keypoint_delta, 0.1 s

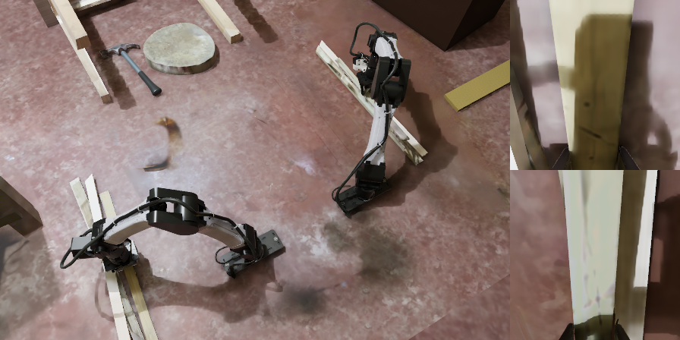R 435 1234 1061, -1 100 -5, 91 3 41, 26. L -402 1278 390, 0 100 0, 90 0 43, 33. Camera 1292, 0 87 50, 100 0 0

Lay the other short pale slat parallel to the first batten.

R502474498526502524477499503 L497496500469500486528500513
